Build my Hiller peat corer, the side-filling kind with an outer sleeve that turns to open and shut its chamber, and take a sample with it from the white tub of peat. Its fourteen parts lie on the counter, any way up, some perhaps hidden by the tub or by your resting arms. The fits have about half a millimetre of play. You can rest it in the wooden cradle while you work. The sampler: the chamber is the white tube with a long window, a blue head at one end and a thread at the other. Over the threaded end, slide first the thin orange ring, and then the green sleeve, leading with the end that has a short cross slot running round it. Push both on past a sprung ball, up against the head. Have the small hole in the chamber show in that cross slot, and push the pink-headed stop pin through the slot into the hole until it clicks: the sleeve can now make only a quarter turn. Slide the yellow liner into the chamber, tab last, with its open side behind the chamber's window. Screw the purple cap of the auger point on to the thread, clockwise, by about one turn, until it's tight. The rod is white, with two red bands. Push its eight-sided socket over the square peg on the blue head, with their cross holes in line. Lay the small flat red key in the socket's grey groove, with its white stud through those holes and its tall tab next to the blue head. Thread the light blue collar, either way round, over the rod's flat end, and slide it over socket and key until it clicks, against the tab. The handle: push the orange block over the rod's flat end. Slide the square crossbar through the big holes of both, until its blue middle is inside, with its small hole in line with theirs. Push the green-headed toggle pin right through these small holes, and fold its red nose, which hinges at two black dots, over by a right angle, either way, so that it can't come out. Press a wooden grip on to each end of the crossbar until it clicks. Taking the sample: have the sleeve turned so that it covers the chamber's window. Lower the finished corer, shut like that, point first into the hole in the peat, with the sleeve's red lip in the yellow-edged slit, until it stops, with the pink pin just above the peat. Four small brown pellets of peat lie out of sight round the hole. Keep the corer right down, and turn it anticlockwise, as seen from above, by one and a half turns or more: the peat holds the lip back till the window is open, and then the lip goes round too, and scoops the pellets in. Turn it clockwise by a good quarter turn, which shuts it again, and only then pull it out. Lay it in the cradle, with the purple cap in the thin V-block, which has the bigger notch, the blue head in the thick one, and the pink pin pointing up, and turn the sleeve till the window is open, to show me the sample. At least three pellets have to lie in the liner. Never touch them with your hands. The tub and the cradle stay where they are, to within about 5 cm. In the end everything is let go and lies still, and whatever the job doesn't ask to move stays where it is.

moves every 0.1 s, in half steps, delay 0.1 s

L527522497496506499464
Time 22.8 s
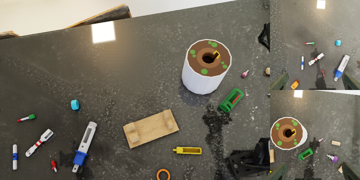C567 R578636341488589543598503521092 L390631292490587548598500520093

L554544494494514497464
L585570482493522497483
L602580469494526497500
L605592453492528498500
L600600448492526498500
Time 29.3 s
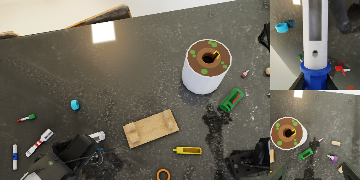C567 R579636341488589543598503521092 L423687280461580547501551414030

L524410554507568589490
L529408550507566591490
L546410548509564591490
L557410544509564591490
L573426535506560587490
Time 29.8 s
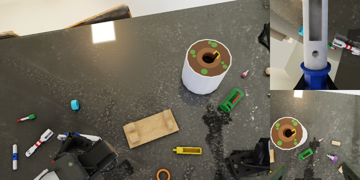C567 R579636341488589543598503521092 L430676288451556567438532428030

L582440528505556580490
L567478521507540558490
L544510517509526538490
L520506512510514522490
L502500502506508520490
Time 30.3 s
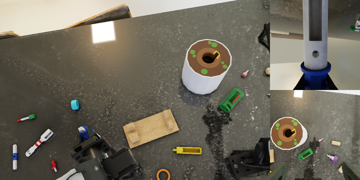C567 R579636341488589543598503521092 L443673293456539581413505451030

L496498499503504515490
L498498500504504511490
L498498498504502509490
L498498498504502509490
L500498500503502507490
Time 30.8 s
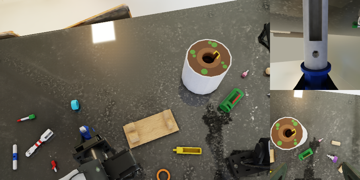C567 R579636341488589543598503521092 L444674293456536582412501453030

hold
L498500500
L500504500
L500506500
L502508500
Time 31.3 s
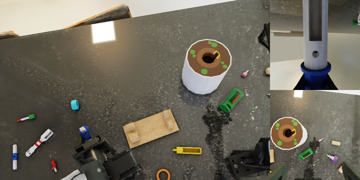C567 R579636341488589543598503521092 L443674293456534583412499453030

L502512500
L502514500
L500500500500500500490
hold
hold
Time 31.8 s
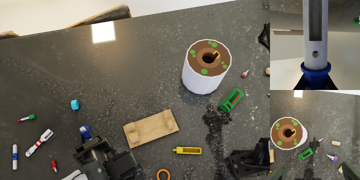C567 R579636341488589543598503521092 L443674293455532584412499453030

hold
L502504500
L502506502
L500508502497500495490
L498510502495500495490
L498510502495500495490
L498510500495500495490
L496510497495500493490
L496512497495498493490
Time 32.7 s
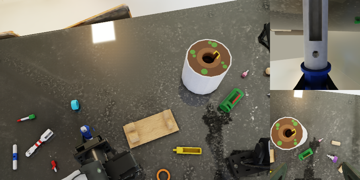C567 R579636341488589543598503521092 L444673293456531584411498454030

L496512497495498493490
L498510500495498495490
L498510500495498495490
L498510498495498495490
L498510498497500495490
L500508500
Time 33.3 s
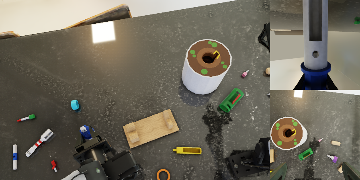C567 R579636341488589543598503521092 L443674293456531584411499454030

L500508500
L500508500
L500508498
L500508498
L500508498496500499523
L502508498496500499523
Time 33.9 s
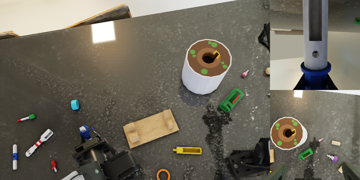C567 R579636341488589543598503521092 L443674293457532584411500454031

L500506500496500499519
L501494504
L501490504506498503500
L501490504506500503500
L507486495506500503500
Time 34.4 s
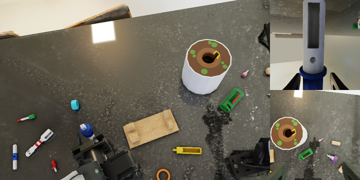C567 R579636341488589543598503521092 L443676293457536583411500454052

L515480487507500503500
L525474478506500499500
L540468473511500488500
L543458478501490472500
L546454484492480460500
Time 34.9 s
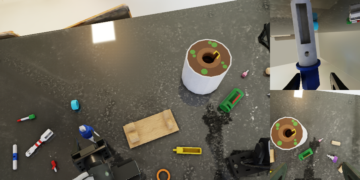C567 R579636341488589543598503521092 L443674288453535581412489454052

L540448492474466444500
L532452494459460437500
L511460498446452434500
L494466501436450432500
L485466503435454426500
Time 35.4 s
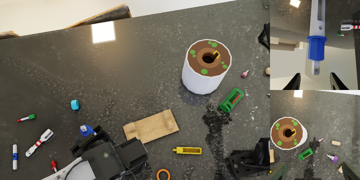C567 R579636341488589543598503521092 L446662289449563559426504433052

L485464503436458422500
L491458502443466414500
L501452506451470407500
L527484495458476414500
L552518486460480425500
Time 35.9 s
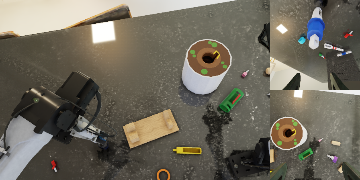C567 R579636341488589543598503521092 L434655294475595517460506409052

L561554481468492447500
L552568484478498465500
L536550483486502479500
L521524484490502488500
L518504491496502491500
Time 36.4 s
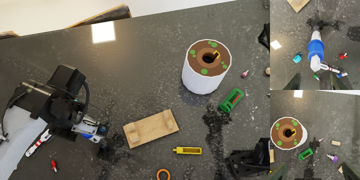C567 R579636341488589543598503521092 L439664293497600502468501405052

L516502493498502491500
L514502492498502491500
L514502492497502493500
L511500494497502493500
L507498495
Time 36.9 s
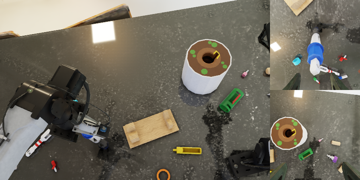C567 R579636341488589543598503521092 L440665292500600500468500405052

L505498497
hold
hold
hold
hold
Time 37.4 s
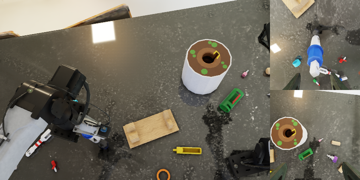C567 R579636341488589543598503521092 L441665292501600499468500405052

L500512502502512500500
L502526502502524500500
L502534502500532502500
L500532502500536502500
L500522502502528500500
L500520500500520500500
